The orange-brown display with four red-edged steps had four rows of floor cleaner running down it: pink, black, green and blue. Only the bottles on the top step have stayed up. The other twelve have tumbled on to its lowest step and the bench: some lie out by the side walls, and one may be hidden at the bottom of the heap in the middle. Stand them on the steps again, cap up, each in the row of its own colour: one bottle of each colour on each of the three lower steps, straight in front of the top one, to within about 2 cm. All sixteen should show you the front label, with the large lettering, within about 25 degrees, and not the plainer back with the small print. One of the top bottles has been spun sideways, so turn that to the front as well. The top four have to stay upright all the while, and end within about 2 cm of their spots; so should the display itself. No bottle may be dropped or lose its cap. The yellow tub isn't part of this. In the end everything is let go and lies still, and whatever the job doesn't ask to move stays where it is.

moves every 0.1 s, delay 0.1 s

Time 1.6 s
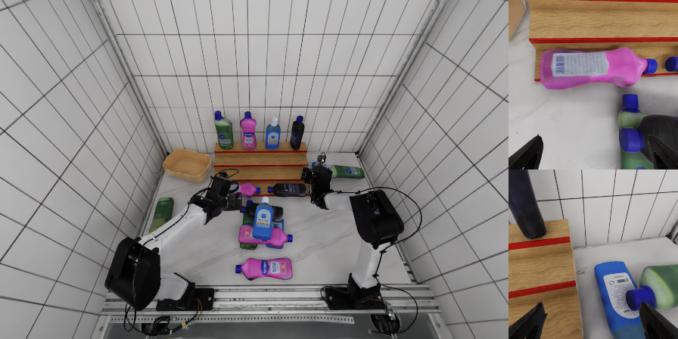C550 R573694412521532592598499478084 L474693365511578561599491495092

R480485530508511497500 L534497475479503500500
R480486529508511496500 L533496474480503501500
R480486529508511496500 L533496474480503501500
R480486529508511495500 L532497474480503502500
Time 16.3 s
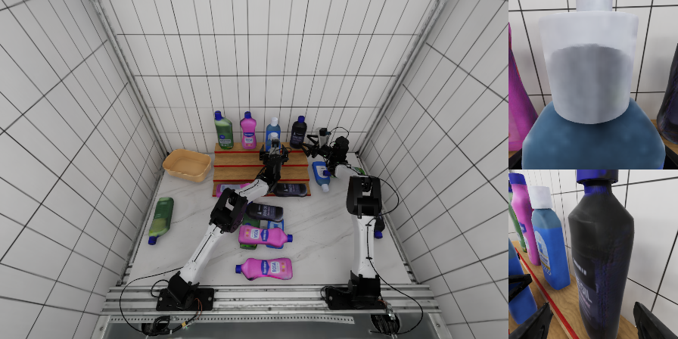C550 R562679444426501568568501574074 L522686439499499600600501501091

L499515471496501503500
L503498466499501501500
R501502494499500495500 L504493464501501499500
R501506488497500490500 L502496465500500500500
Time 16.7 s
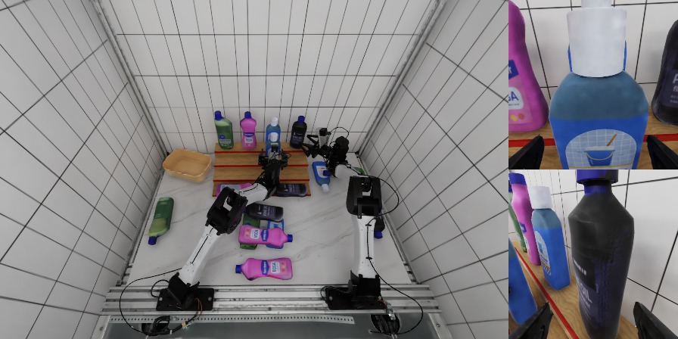C550 R562680444426501568568501574074 L522683431500498600600501500091

R500509478495499483500 L500506464496502504500
R499497471497498478500 L499513463492503508500
R496484467500497474519 L499520462487507515500
R494483466502496472519 L500523463484511519500
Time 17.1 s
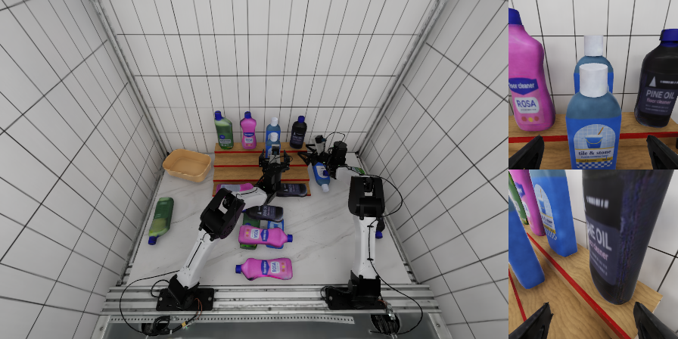C550 R562691438427519566567500575078 L522674420503495600600499497091

R491493466500496471510 L500533464480514523500
R485505465497494470500 L502543464477516526500
R483511464495493470500 L502554462475517528500
R484511463494493470500 L502562460474518529500
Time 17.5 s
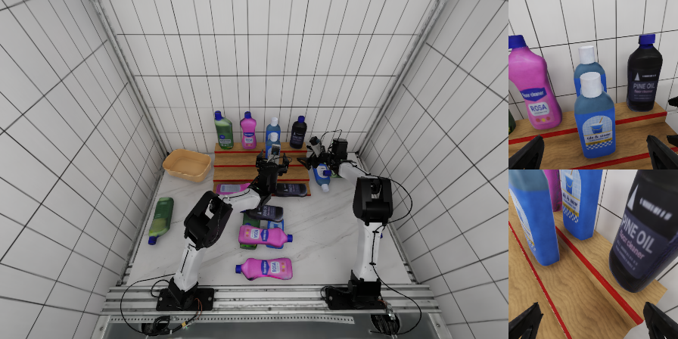C550 R559691430432538562561484577092 L521667409513503599599510486091

R487506463494493471500 L501565456473519529500
R488502463494492471500 L499565453473520529500
R489499463494492472500 L497562450473520528500
R489496465494491472500 L496561447473520528500
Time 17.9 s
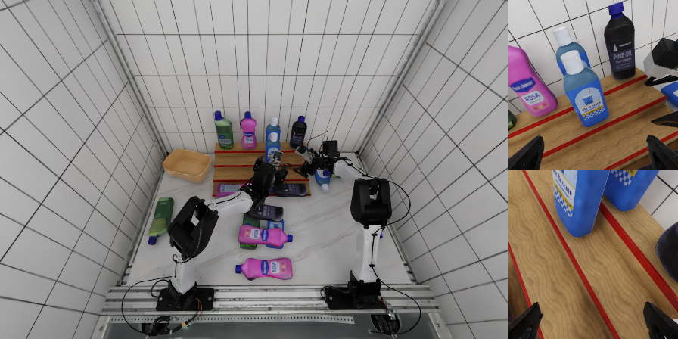C550 R553699420441561552550477584092 L520671399527521594591526468091

R490492466495491472500 L495561446474520528500
R495485476497493480500 L496561458478515523500
R496486475497494480500 L494563457477515524500
R497487474496493479500 L492564455476516525500
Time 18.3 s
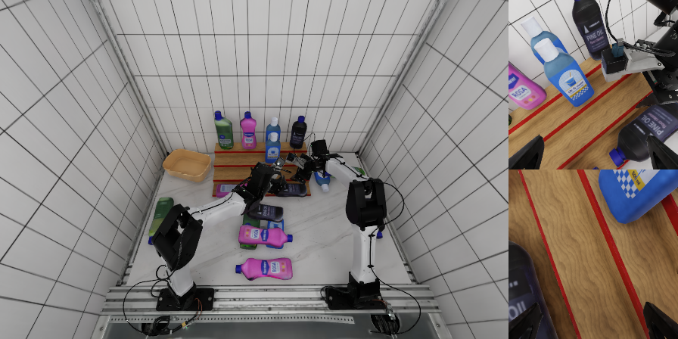C550 R548704411454579541535474590092 L520673387537538585579536450091

R494489470495492476500 L489563448475518527500
R490490468495491475500 L487558443475520527500
R491495467493491475500 L485558441474520528500
R499496474494494481500 L486556453477515523500
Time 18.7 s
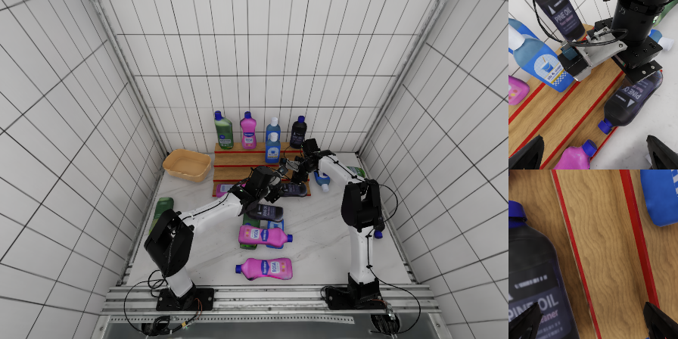C550 R544704403470589533521472594092 L519677375542554573563541434091

R503497479495495484500 L485555453477515523500
R505503480494496485500 L485551451477516523500
R503504480494496485500 L484546445477518524500
R498503481494495486500 L484540442477520524500
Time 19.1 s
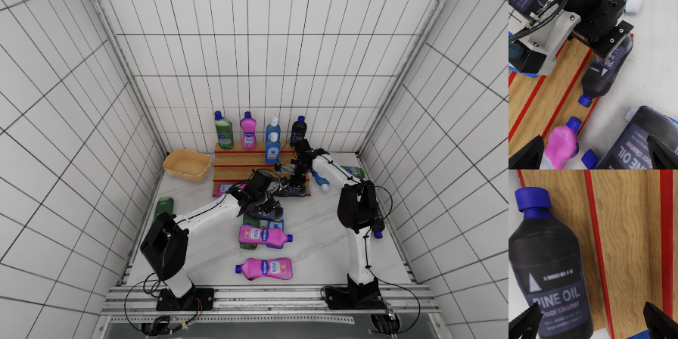C550 R544704399482594529514473595092 L517685365541570559546540421091

R496502480494494487500 L482539441476520524500
R497502481494495487500 L480540440475520525500
R499501481495496487500 L478541441475519525500
R500501482495496488500 L478541442476518525500
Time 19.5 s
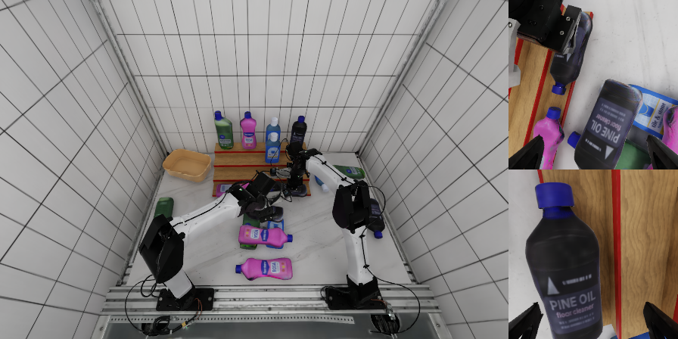C550 R542706396490596525508476597092 L516687355539581545527537411091

R501499485496497491500 L479539454479513521500
R503497490497498494500 L480538459481511519500
R504496493497498496500 L480538463481510519500
R503496494498498497500 L481537463482509518500
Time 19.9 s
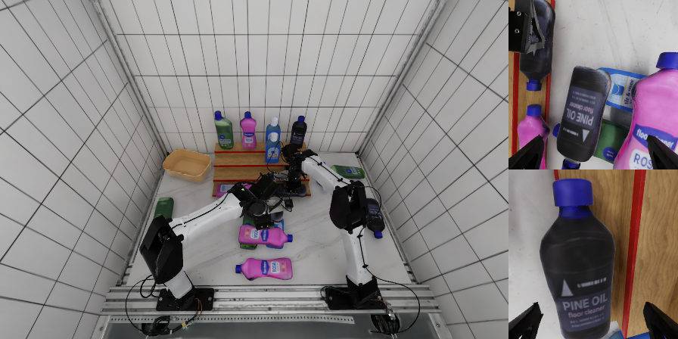C550 R541707393496597523504477597092 L513690345533589532510530405091

R502495494498498497500 L483536464482509518500
R501497494498499498500 L483535469483506516500
R500497496 L483535472484505516500
R499498497 L483534473484505515500
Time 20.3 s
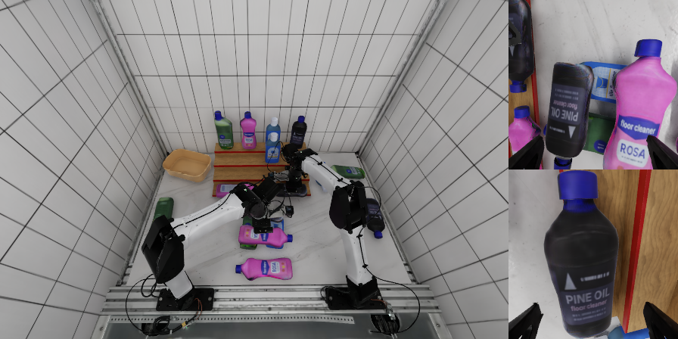C550 R542706392498598521503479598092 L513691341530591527502527404091

L483534472484505515500
L483533471484505515500
L483533471484505516500
L484532471484505516500
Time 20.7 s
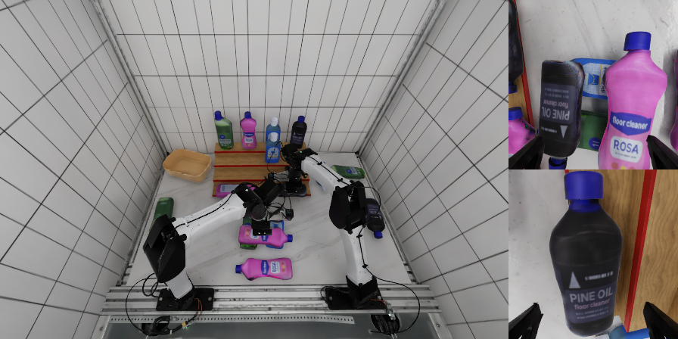C550 R542706391499598520503480598092 L512692339528593523498524403091

L484531475485504514500
L483530477486503513500
L483529479487502512500
L483529479487501512500
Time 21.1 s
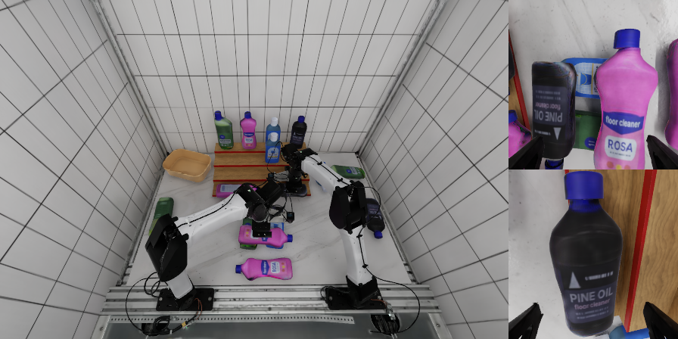C550 R542706391499598520503480598092 L512693337526594520494522403091

L483529480487501512500
L483529480487501512500
L484526481488500511500
L486519484491500509500
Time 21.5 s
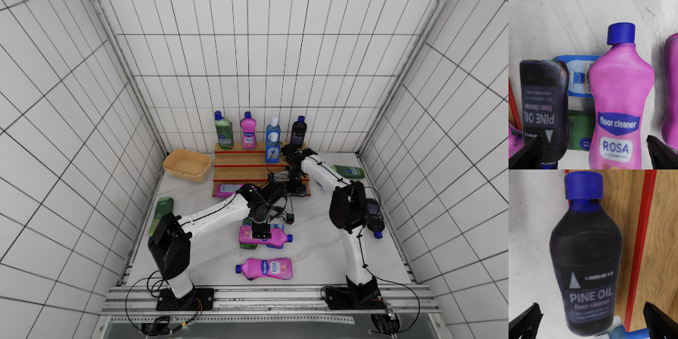C550 R542706391499598520503480598092 L510697335521597514492516402091

L488511487494500507500
L493506492497500504500
L496503496
L498502499
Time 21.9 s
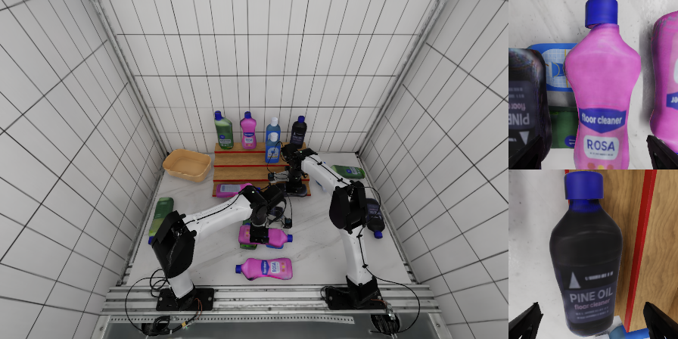C550 R542706391499598520503480598092 L508700332516598510491511401091

hold
L501499502
L501499502
L501499502
L501499502
hold
R500508500498499499500 L500507501498500502500
R501517501497499498500 L500516500497500504500
R501528501494498497500 L500526499494500507500
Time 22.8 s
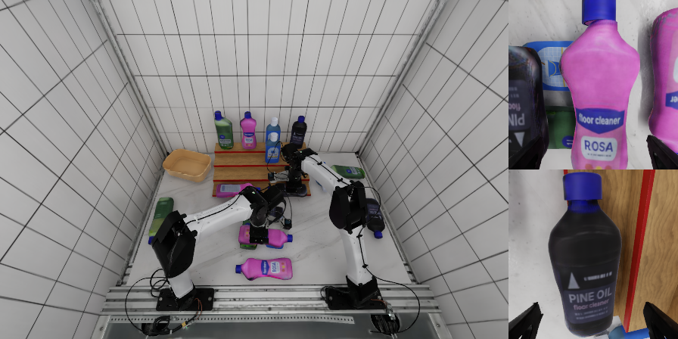C550 R542706392499598521503479598092 L507701331515599509491510401091

R502540501492498496500 L501531499494500508500
R502543501492498496500 L501530499494500508500
R503540500492499496500 L503526500495501506500
R502529502495499497500 L503518502497501504500
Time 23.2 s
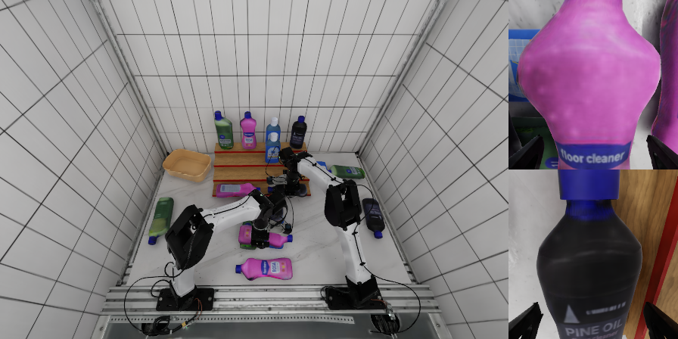C550 R541717392502599514500486599092 L506713330504600500491500400091

R502521503496500498500 L505511503498501502500
R503513501497500499500 L506503504
R503509500 L506498505
R504508498 L506496504501501498460
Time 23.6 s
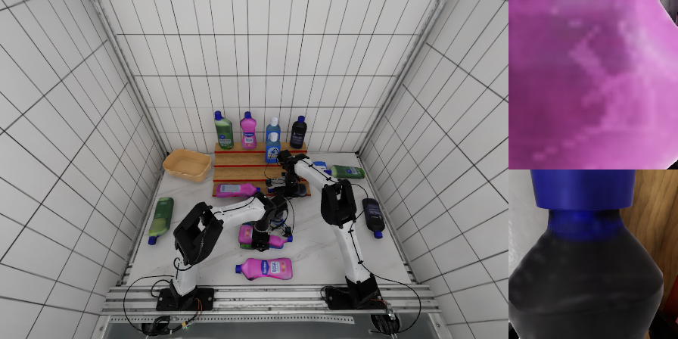C550 R541720393502599513500487599092 L506717330500600497491497400091

R504508498 L505496504501501498460
R504508498 L505496504501500498475
R504508497 L505496502501501498484
R504508497 L505496502501501499484
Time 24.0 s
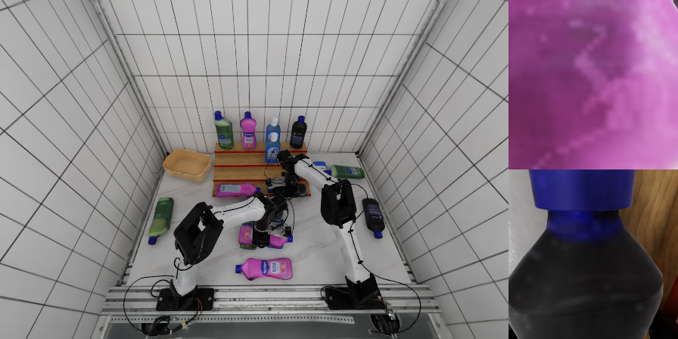C550 R541721393502599513500487599092 L506717330501600497491498400065

R503506497 L505496502501500499484
R502504497498500499464 L504496502
R502502498499500500464 L502496501
R501501499499500500481 L502496501
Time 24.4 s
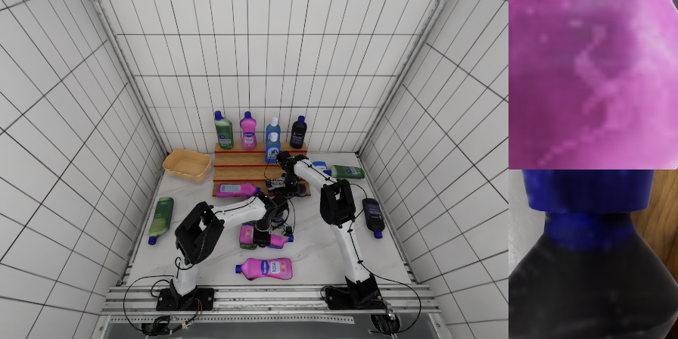C550 R541722393503599511500489599070 L507717330501600498491498400065

R501500499500500500487 L502496501
R501500499500500500487 L501497501
R501500499500500500488 L501497501
L501492501
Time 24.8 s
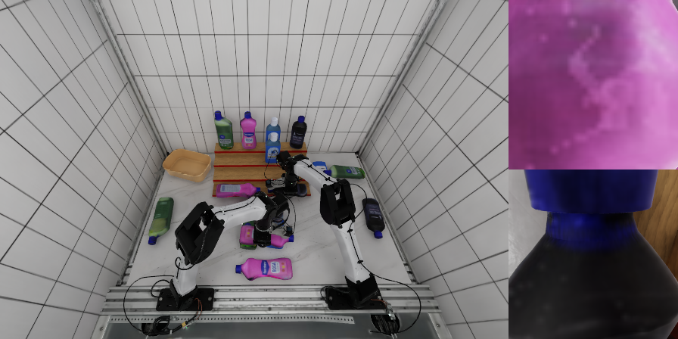C550 R541722393503599511500489599069 L507717330501600498490498400065

L501487502501500499490
R501496500 L501478502501500498490
R500491500501500501490 L500471501
R500482502502500502490 L499461500501500498490
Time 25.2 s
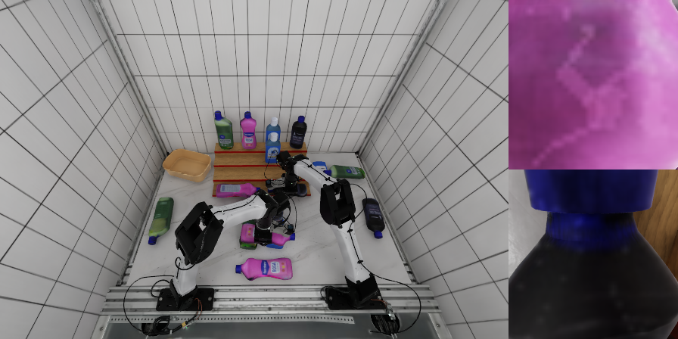C550 R541722393503599511500489599069 L509713332502600499490499400065

R499473504503500503490 L498453499502500497490
R498461505504500505490 L496449502505498495490
R498449507506500506490 L493447505507495493490
R496438511510500507490 L492449514511490489490
